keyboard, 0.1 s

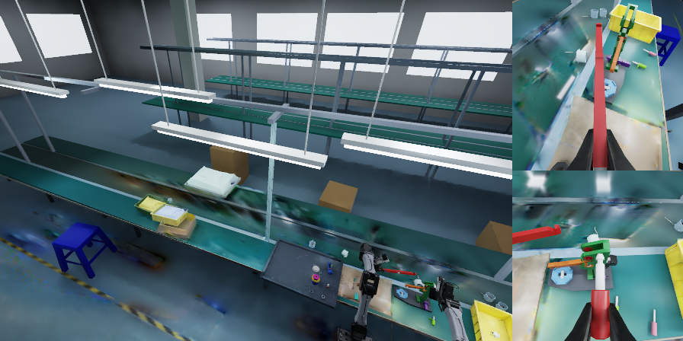R 1148 1484 867, 39 66 64, 88 -7 -46, 17. L 917 1549 1075, 83 53 -16, -12 -12 -99, 12. Camera 1754, 0 54 84, 100 0 0

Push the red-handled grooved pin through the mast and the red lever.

R> d3 r14 w2 k1 x17 L> w2 i2 e2 x12
